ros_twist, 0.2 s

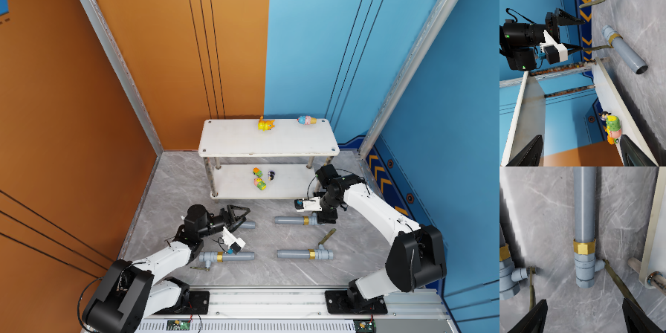R 286 -212 125, 16 8 -98, 99 -3 16, 75. L 251 78 176, 40 -90 -16, 8 20 -98, 75. Camera -124 53 893, 65 1 -76, 0 -100 -1

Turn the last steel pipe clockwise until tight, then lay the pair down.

right_twist: {linear: {x: -0.001, y: -0.003, z: 0.003}, angular: {x: -0.01, y: 0.02, z: 0.00}}
right_gripper: {position: 0.075}
left_twist: {linear: {x: 0.000, y: 0.000, z: 0.000}, angular: {x: 0.00, y: 0.00, z: 0.00}}
left_gripper: {position: 0.076}
